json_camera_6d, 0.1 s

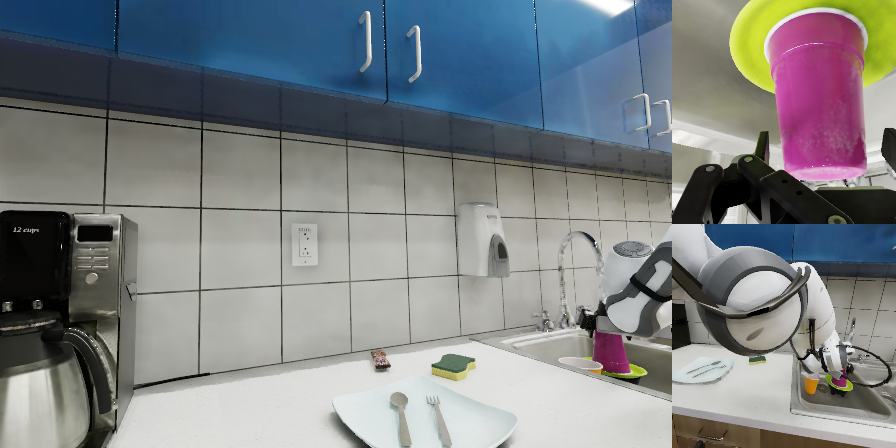R 782 323 954, 29 78 55, -91 5 41, 84. Camera 417, -2 -100 8
{"arm": {"position": [0.782, 0.323, 0.954], "rotation": [-0.291, 0.623, -0.726, -0.911, 0.052, 0.410], "gripper": 0.084}}

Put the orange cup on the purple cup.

{"arm": {"position": [0.774, 0.308, 0.940], "rotation": [-0.296, 0.622, -0.725, -0.909, 0.049, 0.413], "gripper": 0.084}}
